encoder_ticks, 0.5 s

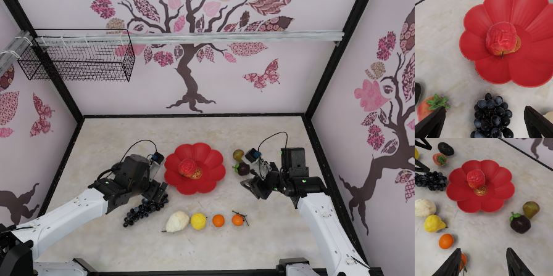R joints 2 62 50 -39 -34 -35, 279 -198 192, 49 58 -65, 77 -64 0, 54. L joints -32 77 48 -21 -4 4, 311 121 128, 59 -28 -76, -54 -84 -11, 90. Camera -124 -58 889, 64 -1 -77, -2 -100 0
2075,2754,2615,1607,1662,1649,54,1678,2921,2600,1810,2003,2092,90

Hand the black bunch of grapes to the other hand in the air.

2075,2754,2615,1607,1662,1649,55,1792,2774,2506,1692,2176,2243,91
